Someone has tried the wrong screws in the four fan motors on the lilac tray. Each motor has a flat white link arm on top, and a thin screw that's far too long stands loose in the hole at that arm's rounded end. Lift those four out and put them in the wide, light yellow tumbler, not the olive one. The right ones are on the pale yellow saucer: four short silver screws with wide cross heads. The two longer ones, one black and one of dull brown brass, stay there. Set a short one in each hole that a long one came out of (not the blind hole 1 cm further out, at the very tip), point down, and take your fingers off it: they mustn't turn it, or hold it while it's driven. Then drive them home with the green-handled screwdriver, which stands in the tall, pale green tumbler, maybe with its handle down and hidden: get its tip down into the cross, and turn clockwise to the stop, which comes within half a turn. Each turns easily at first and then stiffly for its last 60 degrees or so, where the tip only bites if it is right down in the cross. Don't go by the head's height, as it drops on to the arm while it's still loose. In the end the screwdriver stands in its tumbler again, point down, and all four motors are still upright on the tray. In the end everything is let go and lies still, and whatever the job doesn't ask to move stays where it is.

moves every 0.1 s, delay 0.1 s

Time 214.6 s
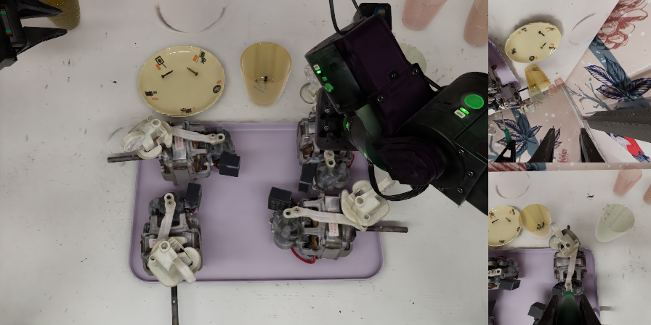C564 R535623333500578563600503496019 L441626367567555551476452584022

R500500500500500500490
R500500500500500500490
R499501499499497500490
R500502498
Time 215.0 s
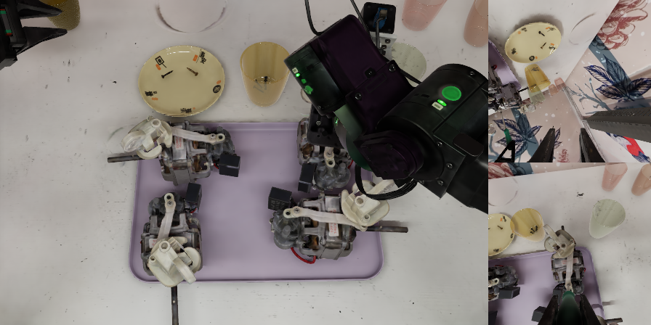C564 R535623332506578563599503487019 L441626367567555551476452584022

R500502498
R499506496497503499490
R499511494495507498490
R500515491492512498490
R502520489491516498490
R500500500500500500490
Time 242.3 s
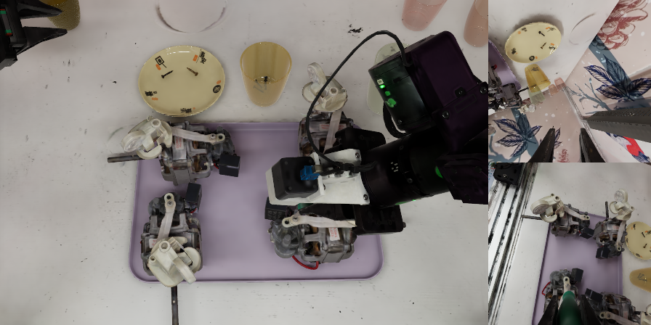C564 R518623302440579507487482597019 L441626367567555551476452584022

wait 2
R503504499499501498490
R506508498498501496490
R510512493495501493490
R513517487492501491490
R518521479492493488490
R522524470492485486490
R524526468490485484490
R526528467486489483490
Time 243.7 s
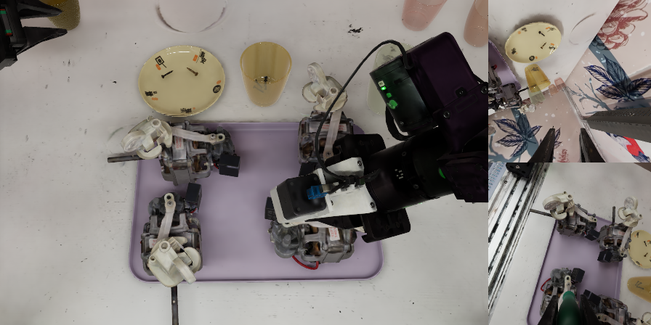C564 R519623300441580504478479595019 L441626367567555551476452584022

R521528492476530487490
R524530494478530486490
R523530486482515485490
R522531477486500485490
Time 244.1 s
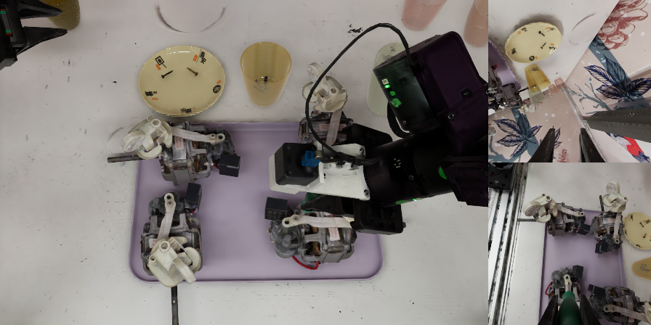C564 R520622303441580510499487599019 L441626367567555551476452584022

R518528470489487487490
R515525466491480488490
R513523468492479490490
R506515477497480494490
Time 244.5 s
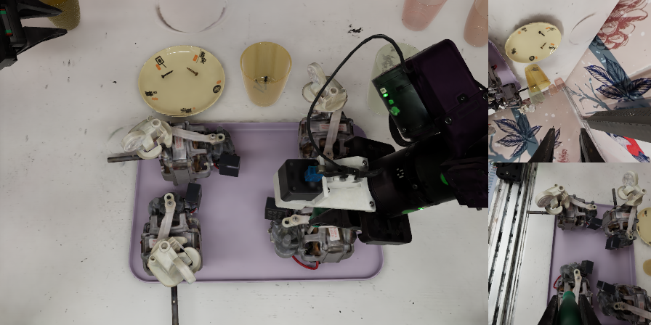C564 R521625299443582503490489599019 L441626367567555551476452584022

R504512482496484495490
R501510485496487496490
R501511491492498496490
R502511495488508496490
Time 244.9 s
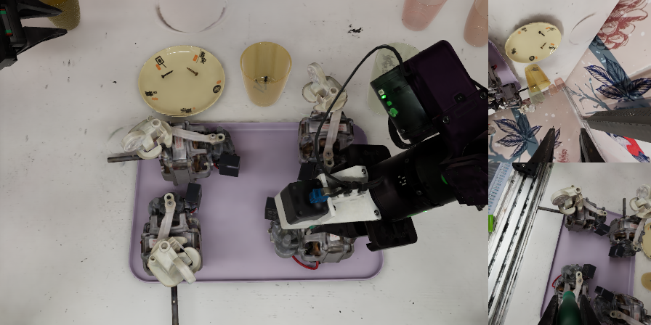C564 R521625297444583499477485596019 L441626367567555551476452584022

R505513495486513494490
R508516495486515493490
R510518496486516491490
R513520497486518490490
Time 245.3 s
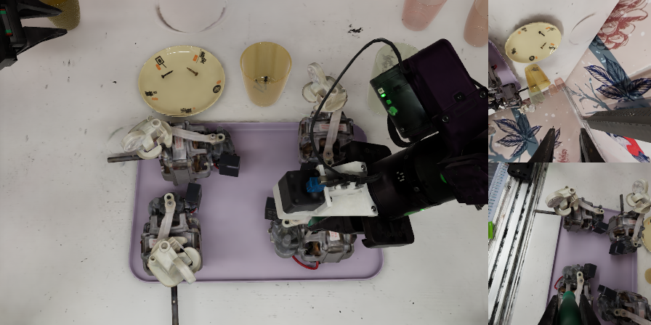C564 R521625298443582500486490598019 L441626367567555551476452584022

R515521498487518489490
R516522499489518489490
R514520492492505490490
R511519485495493491490
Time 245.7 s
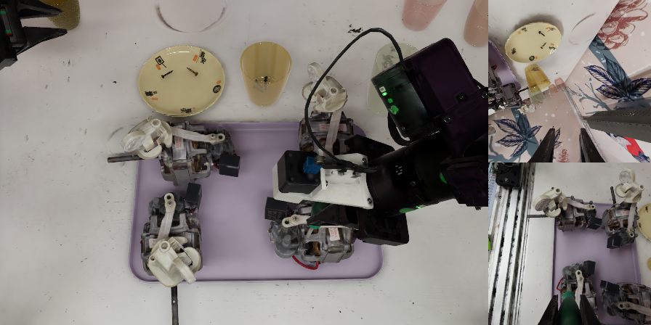C564 R521625300443582503498495600019 L441626367567555551476452584022

R509517490500488492490
R508515495503487492490
R506514499504489492490
R506514500503491492490
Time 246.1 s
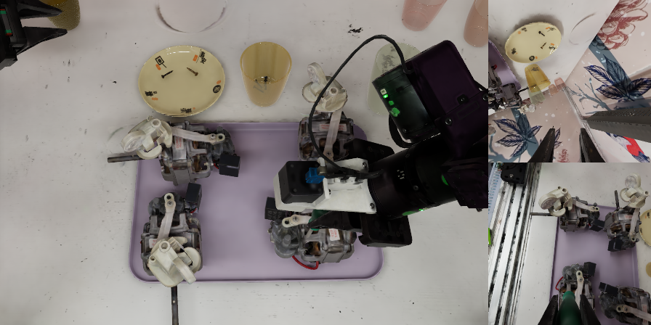C564 R521625298443582502490491599019 L441626367567555551476452584022

R506513504502497493490
R506512508501502493490
R505511511501505493490
R504510513501507494490
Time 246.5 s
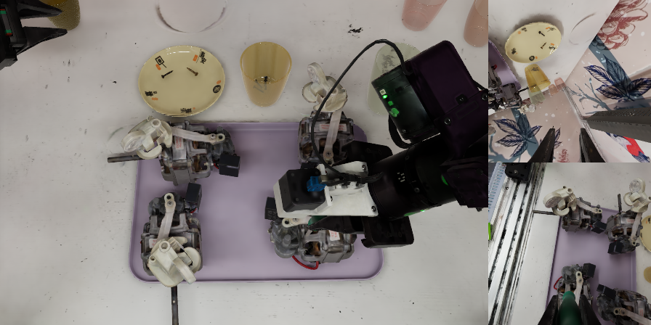C564 R521625298443582501486489598019 L441626367567555551476452584022

R504510513501507494490
R504510511501506494490
R504510509500504495490
R504510507500503495490
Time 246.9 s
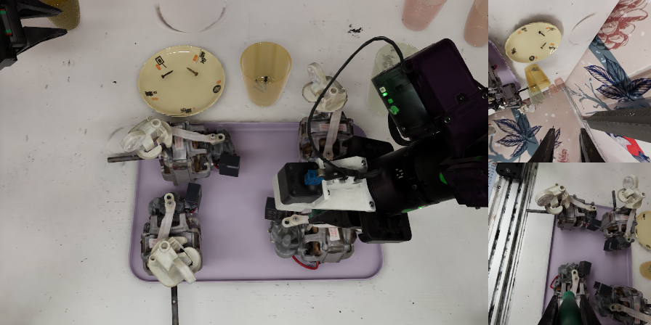C564 R521625300444582505490487599019 L441626367567555551476452584022

R504510506499503495490
R504510505499503495490
R504510505499503495490
R504510504499502495490
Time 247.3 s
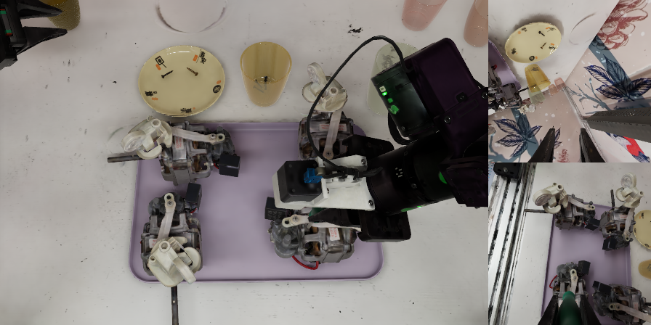C564 R521625301444582505490487599019 L441626367567555551476452584022

R503509503499502496490
R502505501499501497490
R501500498500500498490
R501495495
R502490494499500499490
R504485493499502498490
R504480493498502497490
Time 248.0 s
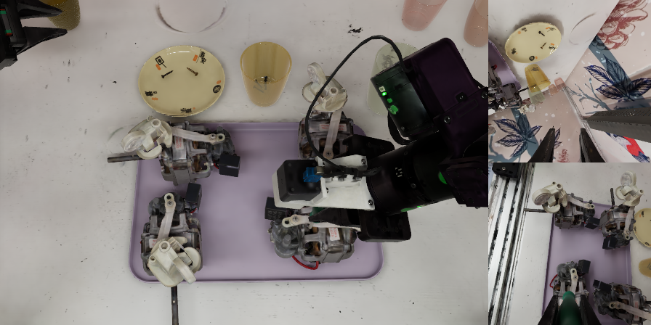C564 R522625300445583506491488599019 L441626367567555551476452584022

R497480501496505495490
R490483509494507492490
R484490514492508489490
R484493516491509488490
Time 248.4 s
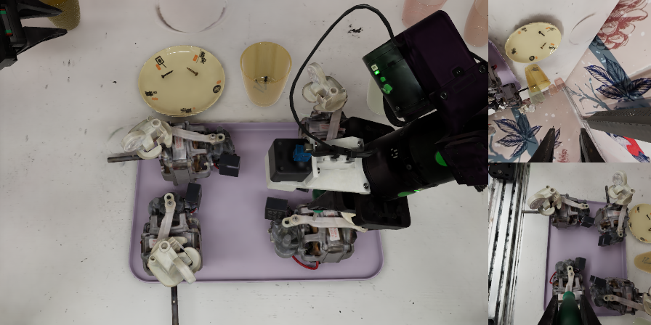C564 R520620303450586506496491599019 L441626367567555551476452584022

R486493514493508489490
R489493510494507491490
R492493506495506493490
R496495500496504495490
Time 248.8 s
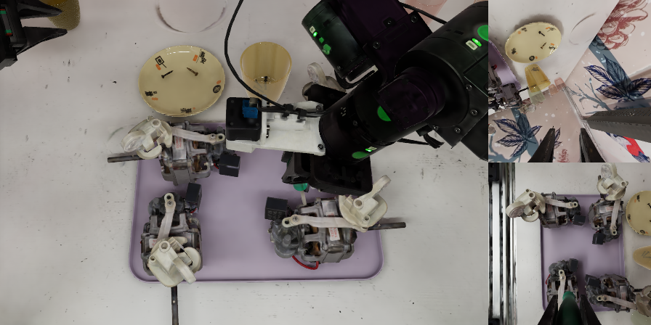C564 R514619310459591504503497600019 L441626367567555551476452584022

R496496499497503497490
R495496498498501498490
R493495500
R492495501499500499490
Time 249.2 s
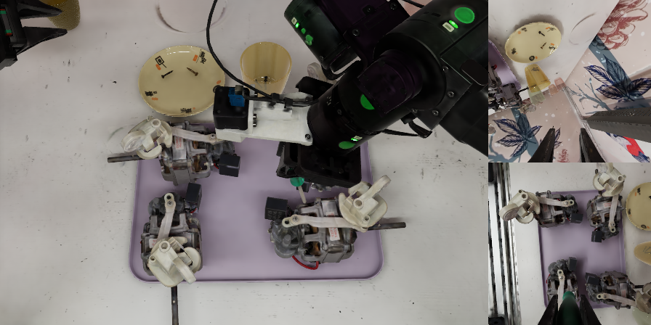C564 R513619312463593503506499600019 L441626367567555551476452584022

R494498497
R495500494
R496501492
R497501493
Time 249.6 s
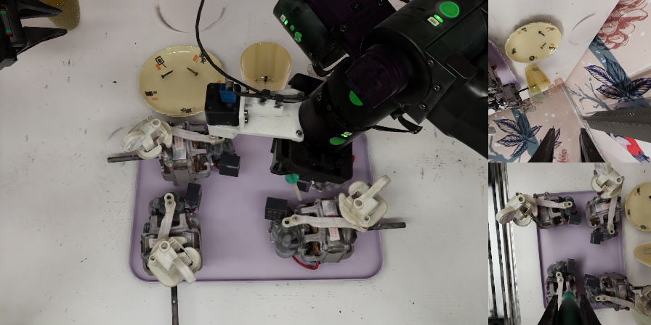C564 R511620313464593503507499600019 L441626367567555551476452584022

R498500494
R498497495
R498497495
R498497495
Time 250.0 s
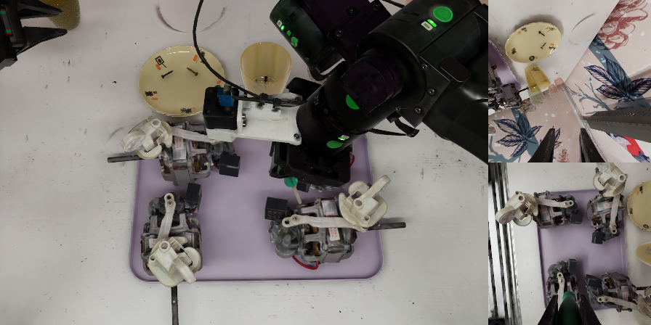C564 R511621312464593503507500600019 L441626367567555551476452584022

R498497495
R499496496
R499496497
R500496498
R500496498
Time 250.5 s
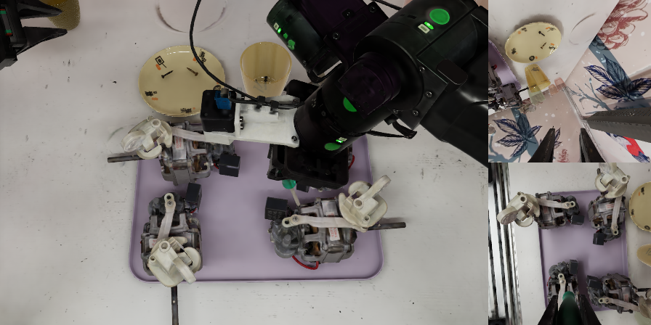C564 R510621312464593502506500600019 L441626367567555551476452584022

R501496498
R501497498
R500498499
hold
hold
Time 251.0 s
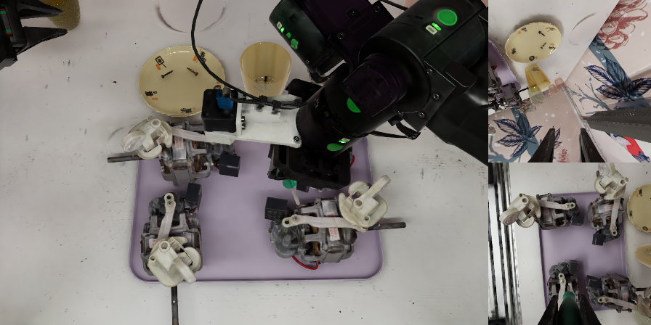C564 R511620311463593503506499600019 L441626367567555551476452584022

hold
R500501499
R499502498499499500490
R499503498
R499504497499498499490
R498505495498498499490
R498507494498498498490
R498508494498498498490
R499509495497498498490
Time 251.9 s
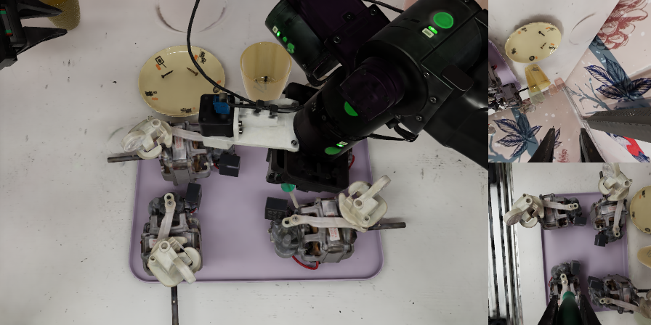C564 R510620310464593502505500600019 L441626367567555551476452584022

R500510496497499498490
R500510496497499498490
R500510496497499498490
R500509497498499498490
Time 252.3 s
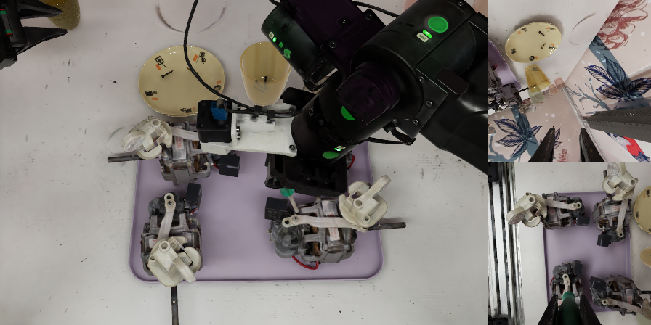C564 R510621309464593501504500600019 L441626367567555551476452584022

R500508498
R500507499
R500506499
R500506500
R500506500
R500506500
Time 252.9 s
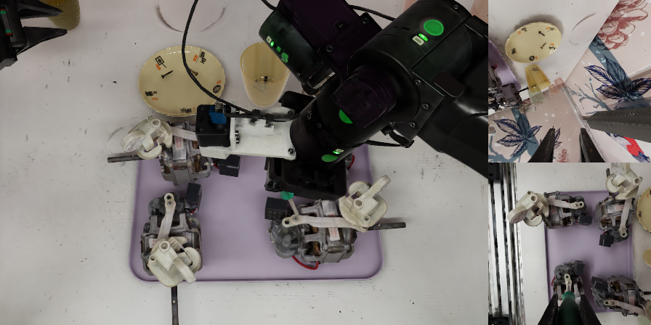C564 R510621308465594500503501600019 L441626367567555551476452584022

R500504500
R499503500
R499502501
hold
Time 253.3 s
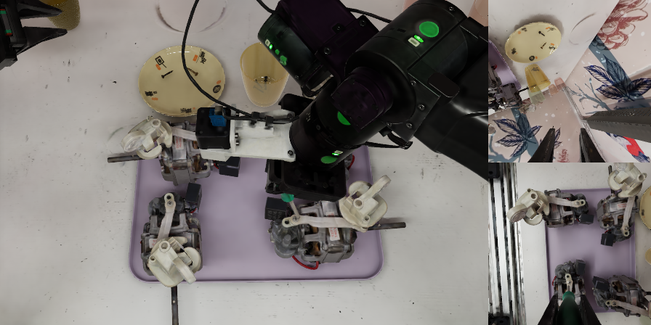C564 R510623308466594499503502600019 L441626367567555551476452584022

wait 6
R500499501
R500499502
R500499502
R500499502
R500499503
R500499503
R499498502
R499498502
R499497501
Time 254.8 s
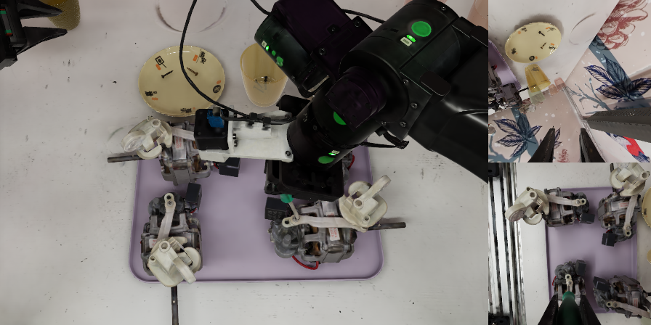C564 R510623308467594498503503600019 L441626367567555551476452584022

R499498501
hold
hold
hold
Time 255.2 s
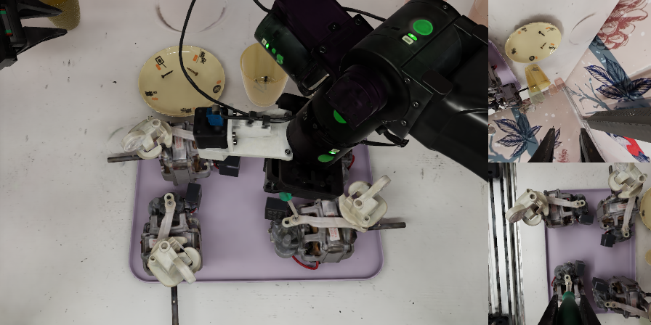C564 R509623309466594499502502600019 L441626367567555551476452584022

hold
R500502501
R500504501499500499490
R499506502498500499490
R499508502498501498490
R499508502498501498490
R500508502
R499510502498501498490
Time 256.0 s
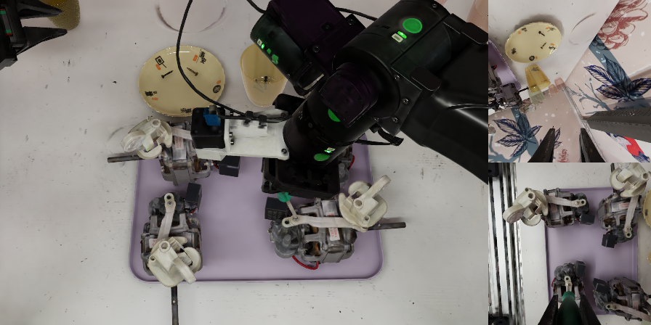C564 R509624309467594497502504600019 L441626367567555551476452584022

R500500500500500500490
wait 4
R500502500
R501504499499500499490
R502506499498500498490
R501505497498498499490
R500505495498496499490
R500505491498488500490
R499505487498481501490
R499504487498482501490
R498503488497486501490
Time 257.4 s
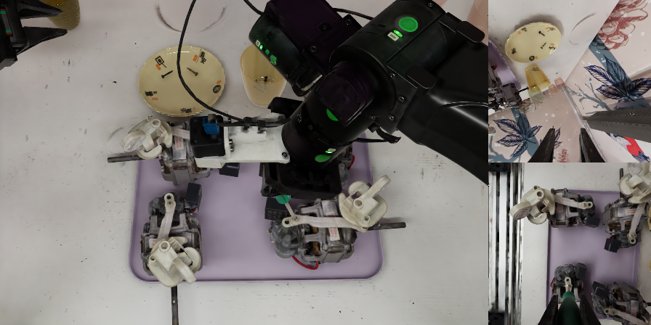C564 R508625308467594494492503600019 L441626367567555551476452584022

R498503495496499500490
R497503500495511500490
R498503504495520499490
R498504507494526499490
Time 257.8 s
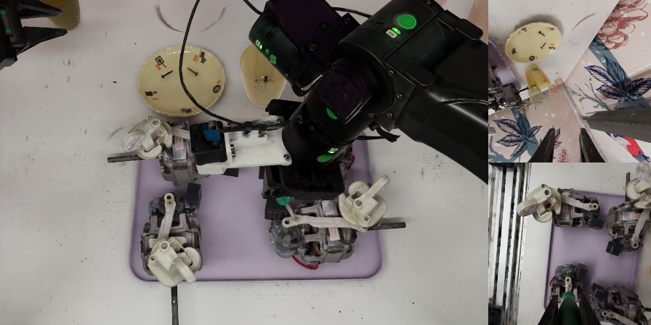C564 R508624308467594493490504599019 L441626367567555551476452584022

R501505505493528498490
R503507502492529497490
R502506496494514498490
R502505489496499499490
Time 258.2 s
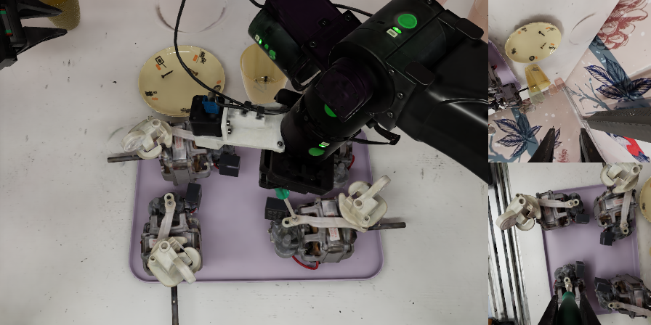C564 R509625311467594498513506599019 L441626367567555551476452584022

R500504487499486501490
R499503488502479502490
R498503490503478501490
R498502494504479501490
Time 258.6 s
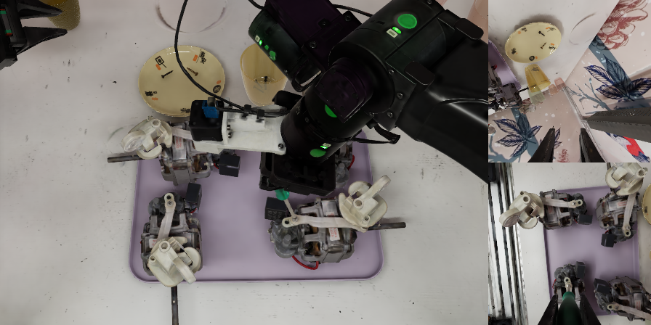C564 R508625310467594496504505600019 L441626367567555551476452584022

R498502498505484501490
R497501502505487501490
R496501506503499501490
R496501510502509501490
